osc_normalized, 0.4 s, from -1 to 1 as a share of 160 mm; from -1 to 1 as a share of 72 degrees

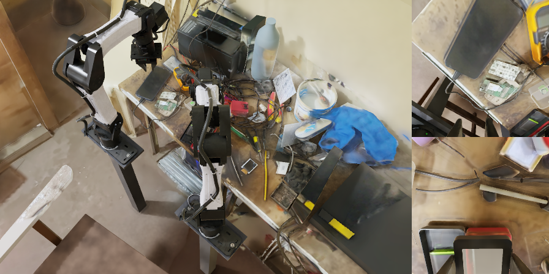R 265 15 43, 14 4 -99, 23 -97 -1, 47. L 249 272 152, 0 0 -100, 71 -70 0, 18. Camera -286 -451 1211, 38 32 -87, 66 -75 1

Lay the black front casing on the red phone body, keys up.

[0.003, 0.003, -0.021, -0.003, -0.001, 0.004, 0.06, 0.000, 0.000, 0.000, 0.000, 0.000, 0.000, 0.62]
